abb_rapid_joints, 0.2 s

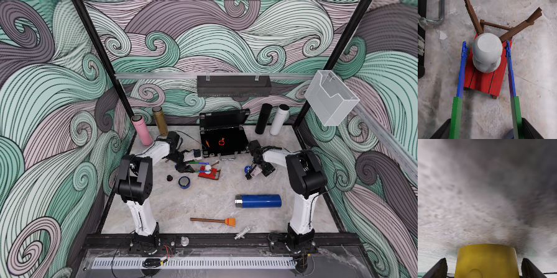R joints 19 115 70 -39 29 -104, 376 -268 20, 24 -43 -87, 87 49 0, 71. L joints -10 108 74 -47 36 75, 348 146 90, 3 -61 -79, -100 -4 0, 60. Camera -131 56 876, 65 0 -76, 0 -100 -1
T_ROB_R: MoveAbsJ [18.9,115.3,69.6,-38.7,28.8,-104.2], vmax, fine, tool0;
T_ROB_R: g_MoveTo 70.6;
T_ROB_L: MoveAbsJ [-9.7,107.9,73.9,-47.4,36.3,75.1], vmax, fine, tool0;
T_ROB_L: g_MoveTo 60.2;

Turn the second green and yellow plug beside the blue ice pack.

T_ROB_R: MoveAbsJ [19.0,115.2,70.0,-39.0,28.8,-104.2], vmax, fine, tool0;
T_ROB_R: g_MoveTo 71.4;
T_ROB_L: g_MoveTo 58.4;
